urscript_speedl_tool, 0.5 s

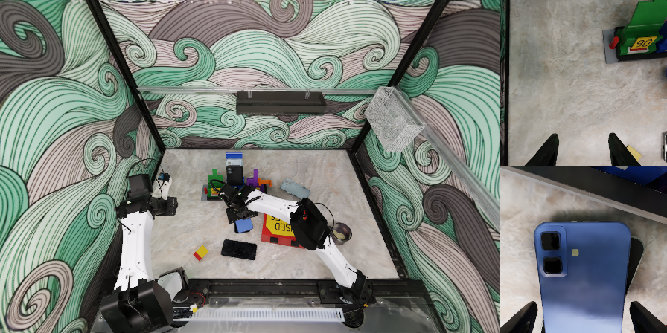R -31 869 420, -4 98 21, 95 -3 30, 85. L -304 702 385, 3 85 52, 100 0 -6, 49. Camera 894, 1 77 64, 100 -1 0

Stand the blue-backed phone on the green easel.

speedl(in_tool([0.001, 0.001, 0.001, 0.00, 0.00, 0.01]), a=5) # right
rq_move(135) # right
speedl(in_tool([0.000, 0.000, 0.000, 0.00, 0.00, 0.00]), a=5) # left
rq_move(124) # left
